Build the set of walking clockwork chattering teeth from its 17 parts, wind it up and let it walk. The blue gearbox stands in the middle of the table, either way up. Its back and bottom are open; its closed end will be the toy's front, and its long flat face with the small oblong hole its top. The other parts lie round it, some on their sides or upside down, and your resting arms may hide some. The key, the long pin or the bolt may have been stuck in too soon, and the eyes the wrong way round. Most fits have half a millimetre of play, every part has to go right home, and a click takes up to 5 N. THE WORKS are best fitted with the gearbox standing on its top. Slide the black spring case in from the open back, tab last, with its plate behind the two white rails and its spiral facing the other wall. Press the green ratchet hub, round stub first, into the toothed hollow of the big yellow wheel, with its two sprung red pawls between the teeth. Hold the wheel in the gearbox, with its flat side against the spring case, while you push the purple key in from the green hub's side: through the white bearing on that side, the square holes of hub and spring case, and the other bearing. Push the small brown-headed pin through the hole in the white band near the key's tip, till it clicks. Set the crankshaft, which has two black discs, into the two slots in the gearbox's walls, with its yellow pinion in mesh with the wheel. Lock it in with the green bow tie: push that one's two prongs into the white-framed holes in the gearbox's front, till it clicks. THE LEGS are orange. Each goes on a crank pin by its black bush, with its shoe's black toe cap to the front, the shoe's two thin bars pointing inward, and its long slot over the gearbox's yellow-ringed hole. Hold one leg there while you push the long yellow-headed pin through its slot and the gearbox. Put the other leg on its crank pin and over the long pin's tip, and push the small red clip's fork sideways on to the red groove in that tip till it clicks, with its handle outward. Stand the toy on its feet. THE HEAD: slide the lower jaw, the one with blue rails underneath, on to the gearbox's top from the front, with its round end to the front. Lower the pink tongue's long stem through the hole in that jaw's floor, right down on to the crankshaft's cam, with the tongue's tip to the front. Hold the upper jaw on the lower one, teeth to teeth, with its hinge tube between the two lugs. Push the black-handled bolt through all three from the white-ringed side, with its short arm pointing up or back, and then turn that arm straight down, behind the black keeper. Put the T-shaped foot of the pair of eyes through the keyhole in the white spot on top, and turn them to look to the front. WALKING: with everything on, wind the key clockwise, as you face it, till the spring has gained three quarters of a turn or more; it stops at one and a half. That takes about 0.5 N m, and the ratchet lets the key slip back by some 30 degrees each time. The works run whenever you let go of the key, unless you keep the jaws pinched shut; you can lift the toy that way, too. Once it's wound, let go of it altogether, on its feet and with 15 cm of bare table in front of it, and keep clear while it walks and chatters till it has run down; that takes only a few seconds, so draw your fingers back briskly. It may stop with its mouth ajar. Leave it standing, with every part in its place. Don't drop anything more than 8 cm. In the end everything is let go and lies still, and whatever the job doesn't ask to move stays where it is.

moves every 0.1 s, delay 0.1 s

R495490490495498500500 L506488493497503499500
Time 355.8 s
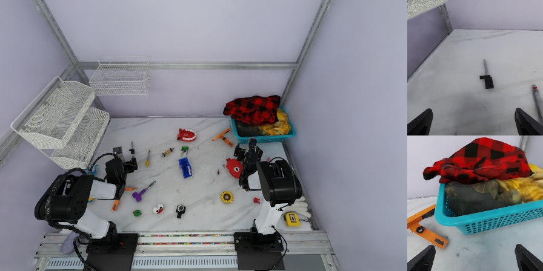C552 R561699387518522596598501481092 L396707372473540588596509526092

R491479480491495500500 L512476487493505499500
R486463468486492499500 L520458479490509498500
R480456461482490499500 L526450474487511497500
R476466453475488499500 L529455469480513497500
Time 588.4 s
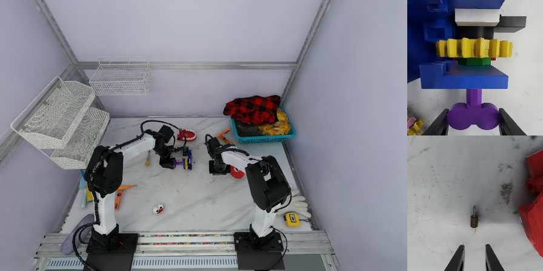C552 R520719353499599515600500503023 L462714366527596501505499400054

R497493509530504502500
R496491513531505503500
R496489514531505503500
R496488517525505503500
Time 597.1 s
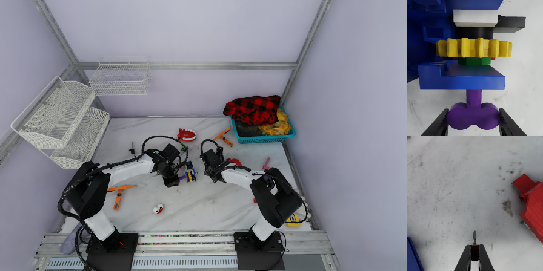C552 R515714359499586551597512481009 L468714342525596509536499407054

R484492490477512517493 L503501494501489500490
R483489491477512517493 L501501502501492500490
R481488491478512517493 L500501503502495500490
R481487491478512517493 L499501504502496500490
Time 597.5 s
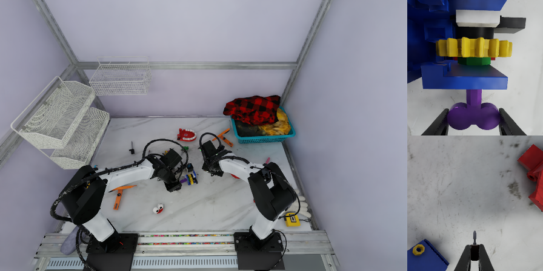C552 R512713358493595532592518465009 L469714338524596510545498410054

R481487490477512517493 L499501504502497500490
R481486490477512517493 L499501503
R481486491477512517493 L499500502
R480485490477512518493
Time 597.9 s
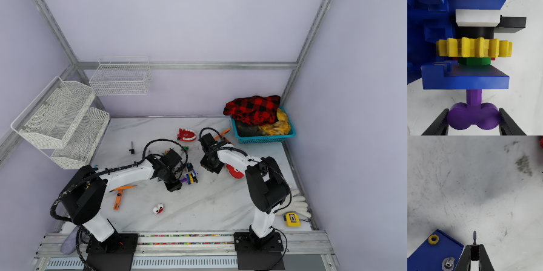C552 R507711356484598514584521450009 L469714338525596511547499412054

R480484490477512518493
R480483490477513518493
R480482490478512518493
R479481491478512518493
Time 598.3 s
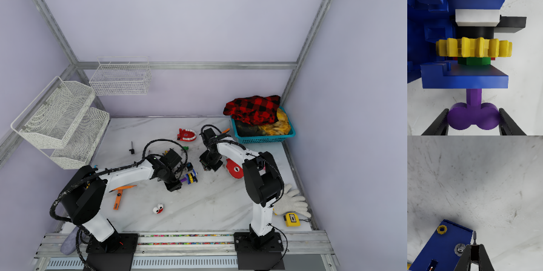C552 R503709355472596497573519435009 L469714339524596512547499412054

R479480491477512518493
R478479492477512518493
R479479491477513519493
R479479491477513519493
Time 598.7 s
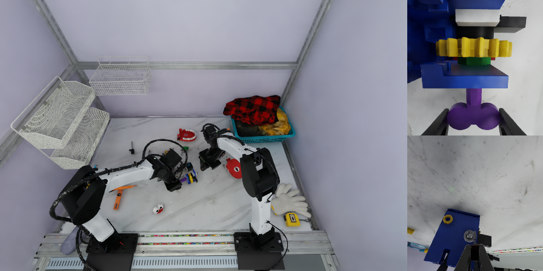C552 R499707354459589483562514423009 L469714339524596512547499412054

R479478492477513519493
R480480494480511518493
R481483495482510516493
R486488496487507513493
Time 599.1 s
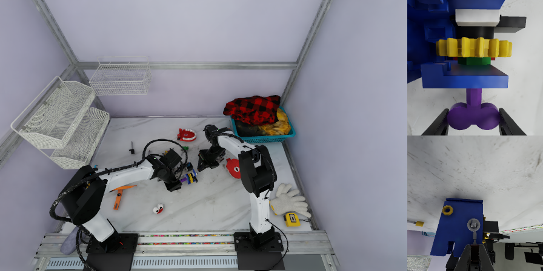C552 R495706352446579473551505414009 L469714339524596512547499412054

R489492498491504510493
R492495500495503509493
R493497501497502508493
R494499501497502507493
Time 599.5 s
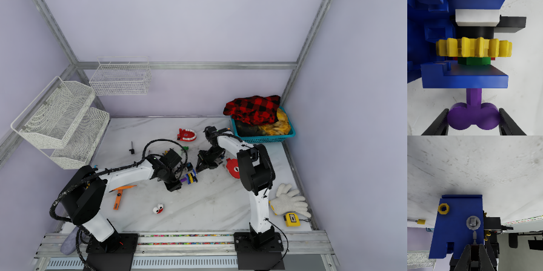C552 R493706351441575470547501412009 L469714339524596512547499412054

R495500500497501507493
R495498500497501506493
R496495499497501506493
R496493500498501506493
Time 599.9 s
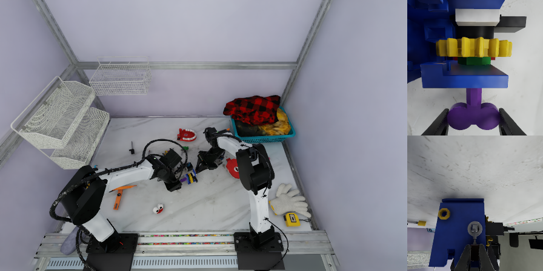C552 R492708351440574470546501411009 L469714339524596512547500412054

R496493499498501506493
R496493499498501506493
R497493499498501506493
R497493499498500505493
R498494500499500504493
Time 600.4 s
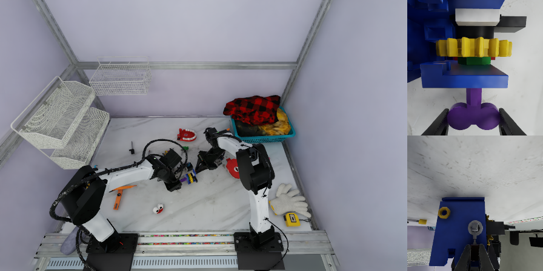C552 R492708351438572469546501411009 L469714339524596513547500412054

R498495499
R499496499
R500497500
R500498500
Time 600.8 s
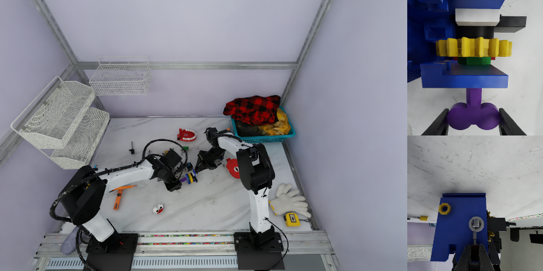C552 R491707351436570469545502411009 L469714339524596513547500412054

hold
hold
hold
hold
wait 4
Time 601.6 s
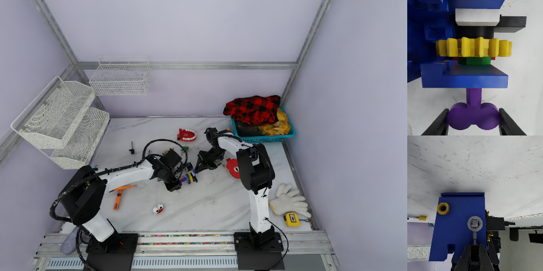C552 R491707351436570468546501411009 L469714339524596513547500412054

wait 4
R500501499498500501493
R500503498495500502493
R500503498495500502493
R500505498496500502493
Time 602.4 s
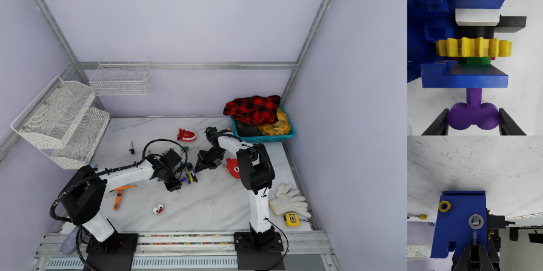C552 R491706351436570468546502411009 L469714339524596513547500412054

R500508497496500501493
R500509497496500501493
R500510497496500500493
R500511497496500500493
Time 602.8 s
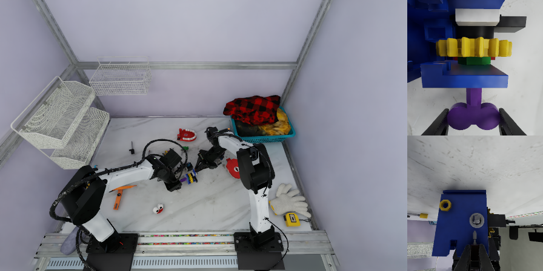C552 R491706352435569468546502411009 L469714339524596513547500412054

R500512497497500500493
R501513497497500499493
R501512497
R501512497
R501512497
R501512497
R501512497
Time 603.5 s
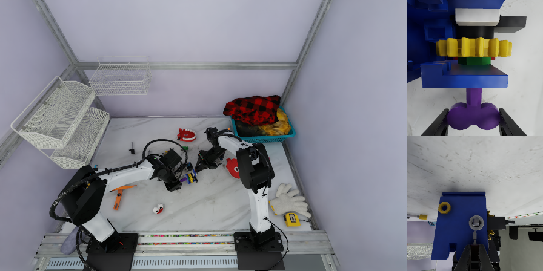C552 R492707352435569467546501411009 L469714339524596513547500412054

R501510497
R501507497
R501503498
R501502498
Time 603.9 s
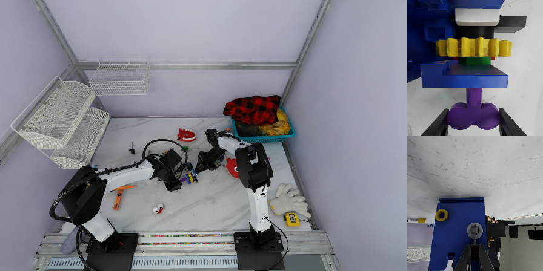C552 R492709351435568466546499411009 L469714339524596513547500412054

R501501498
R501501498
hold
hold
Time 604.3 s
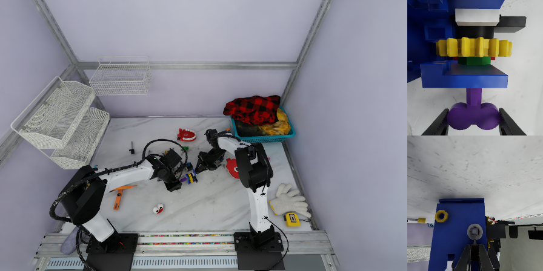C552 R491710351435568466546499411009 L469714339524596513547500412054

R501502499
R501504499
R500506499
R500507500500500500493
R500508500
R500508500
R500505500
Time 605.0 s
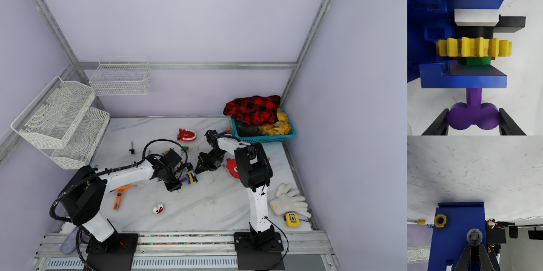C552 R492711351435568466546499411009 L469714339524596512547500412054

R500503500
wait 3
R502505500500500499493
R504509499500500497493
R503509499500500497493
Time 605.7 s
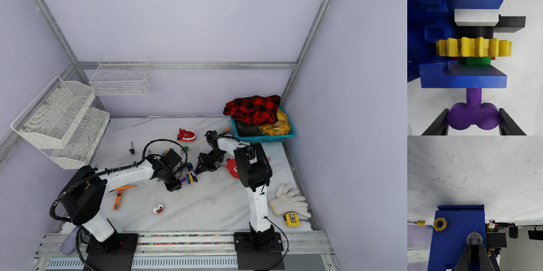C552 R491712351435568466546500411009 L469714339524596512547500412054

R505512499500500495493
R506515499500500494493
R508517499500500493493
R509520499500499492493
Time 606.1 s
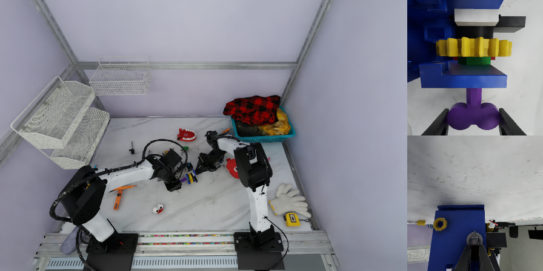C552 R491712351434567466545500411009 L469714339524596512547500412054

R510522498500499491493
R511525498499499490493
R511525498499499490493
R511524498499499490493
R511524498500499490493
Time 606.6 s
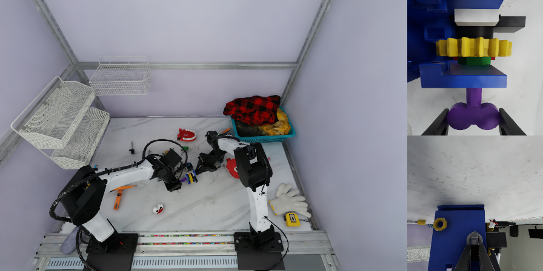C552 R491712351434567466545499411009 L469714339524596512547500412054

R511524498500499490493
R511524498500499490493
R511524498500499490493
R512524498500499490493
R511524498500499490493
R511524498500499490493
R511524498500499490493
R511524498500499490493
R506512500500500494493
R500499501501500499493
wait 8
R501500501501500499514 L500500500500500500516
R501500501501500499512 L500501500500500500516
R500500501501500499509 L500501500500500500514
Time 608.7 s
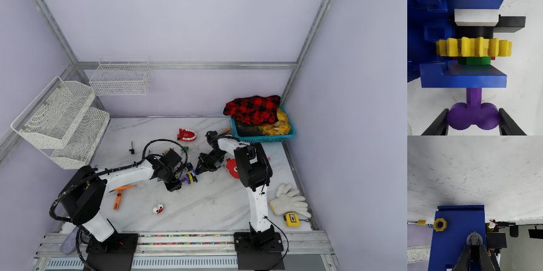C552 R492713351435568466545499411015 L469714339524596513547500412061

R498497500
R496495500499500503500
R496495500499500503500
R496495500499500503500
R496495500499500503500
R496495500499500503500
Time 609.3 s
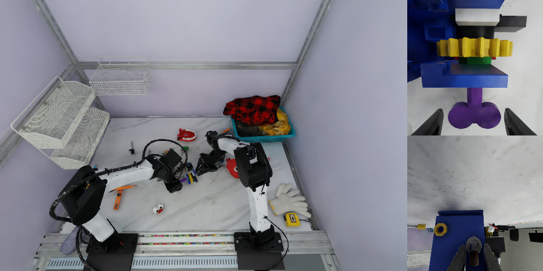C552 R493714351437570467545499411020 L469714339524596513547500412068

R497496500
R498497501
hold
hold
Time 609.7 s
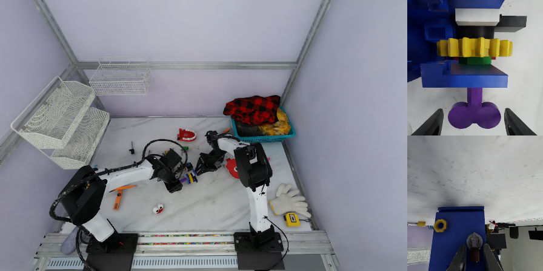C552 R492712351435568466545499411020 L469714339524596513547500412068

hold
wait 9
R507494503 L497491498
R514487507 L495481497
R519482507503498499500 L491475503499499500500
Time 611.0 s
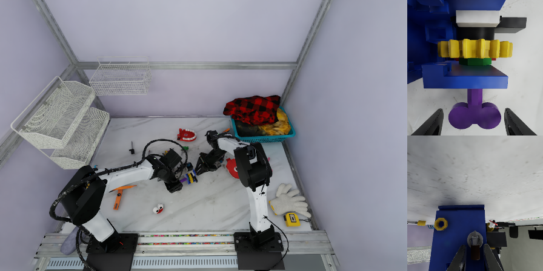C552 R492711351435568466546499411020 L469714339524596513547500412068

R523481506504497498500 L491470511499498500500
R522484498507493497500 L489475527498496500500
R520484494510490496500 L485483536497495500500
R517485493512489496500 L485494532496496501500
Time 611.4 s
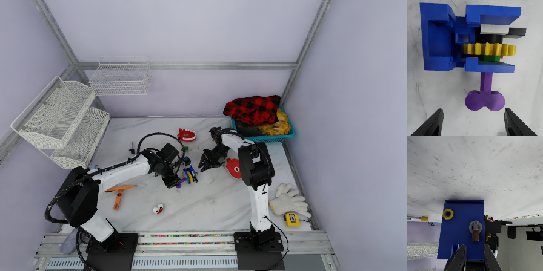C552 R497708353436569466548501412020 L466706344525596514551499414068

R518482494514489495500 L482504530494497502500
R518481494516488495500 L482506529493498502500
R519482494516488495500 L481503534494497501500
R519484493516487495500 L479503536494497500500
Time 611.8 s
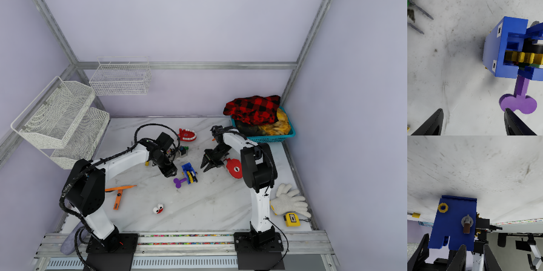C552 R500705352441574467557509419020 L461706356523597512557497418068

R520486492515487494500 L477504534494497499500
R521488490515487494500 L476506531494497499500
R522488490515487493500 L474507530494497499500
R522487490516487494500 L473507528494497499500
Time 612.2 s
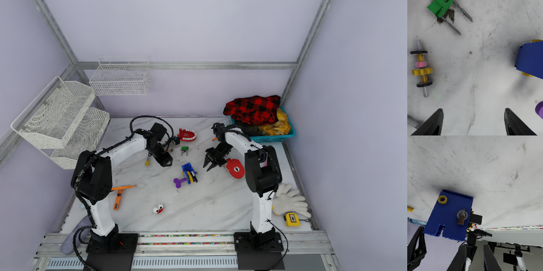C552 R504701351447580471567518428020 L453707368523597511563494422068

R521488492515487494500 L475507526494497499500
R522487491517486493500 L473508524494497498500
R524487491519484493500 L472509523494497498500
R526485489520483492500 L480507514495499498500
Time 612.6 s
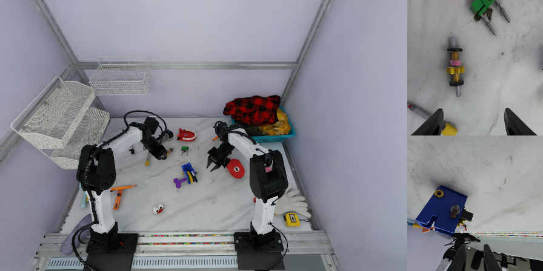C552 R508697349454585476576524439020 L444709379524597510568491427068

R526484490522482492500 L490505505496501499500
R526484491522481492500 L499502497496503499500
R526486491522481492500 L503501496497503499500
R525486492522481492500 L503501498497502499500
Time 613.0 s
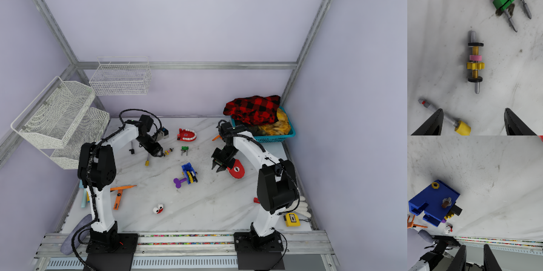C552 R514692345461591485586530458020 L439710382524597509569489429068

R525486493522481491500 L503502498498502499500
R524486495523481492500 L502502498
R524486496523481492500 L502502498
R524486496524480492500 L501502498
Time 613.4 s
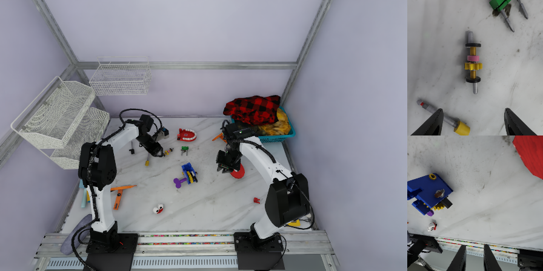C552 R520688341468595495593530479020 L440710382525597507568488428068

R524486498524481492500
R524485499525481492500
R524485500525482492500
R524485501525482492500
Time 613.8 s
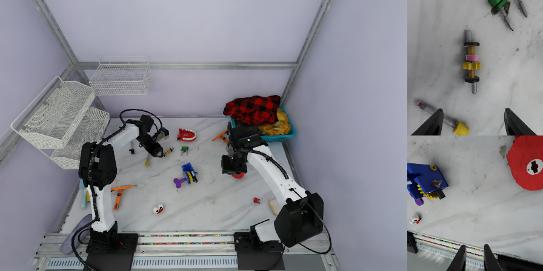C552 R526683337473596508596527504020 L440711381525597506568487428068

R524485502525482492500
R523485503525482492500
R522485503524483492500
R516489506519487494500
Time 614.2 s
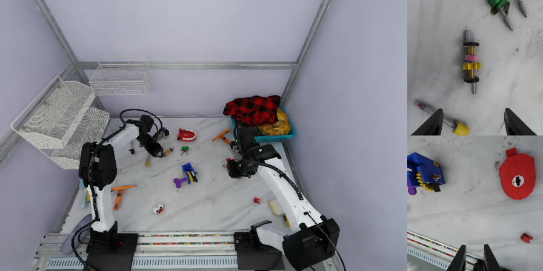C552 R532679335474594522595520525020 L440711381525597506568487428068

R514490506517489494500
R513492507516490495500
R513492506516491495500
R511491506515492496500
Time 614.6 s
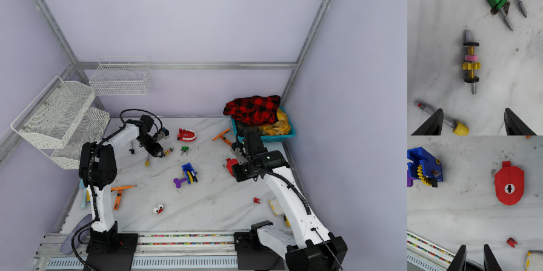C552 R535677333475592529591513539020 L440711381525597506568487428068

R509490507515493497500
R509492507514493497500
R509492507514494497500
R506492507513494498500
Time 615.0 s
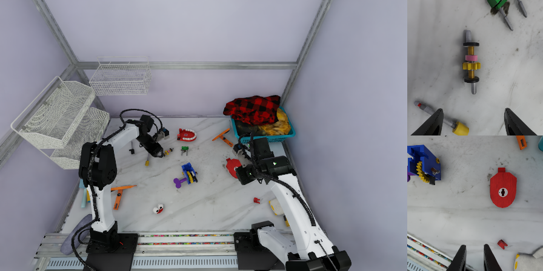C552 R538675332475590535588506546020 L440711381525597506568487428068

R504493508510496499500
R502495509508498500500
R501496509507499500500
R501496509507500500500
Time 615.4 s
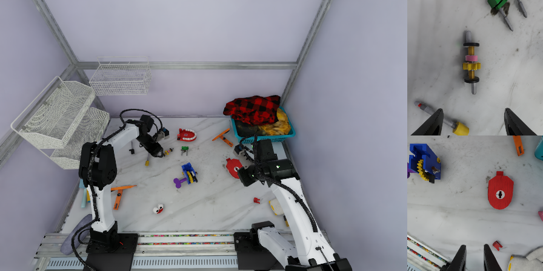C552 R539674332475589538586503551020 L440711381525597506568487428068

R501496509507501500500
R501496508506501500500
R501496506505501500500
R501498504503501500500
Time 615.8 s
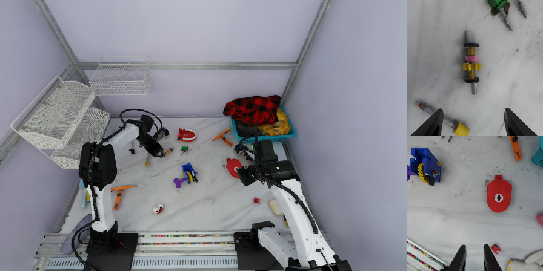C552 R539673333474587541586502551020 L440711381525597506568487428068

R502500502
R502500501
hold
hold
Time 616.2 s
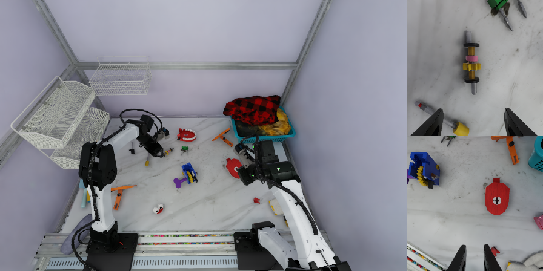C552 R539673334474586543586501551020 L440711381525597506568487428068

hold
L503508501499500501469
L506514503498500501469
L507515503498500501483
